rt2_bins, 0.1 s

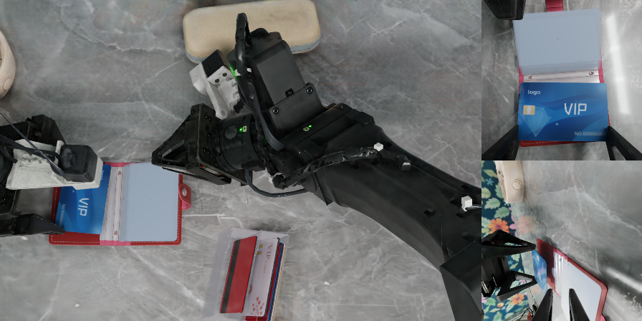R 423 71 44, 8 82 -56, -4 -56 -83, 18. L 391 199 37, -7 -50 -87, -99 14 0, 85. Camera 156 1 752, 34 -2 -94, -6 -100 0

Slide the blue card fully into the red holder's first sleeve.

0 128 128 128 128 128 128 207 128 128 128 128 128 128 42
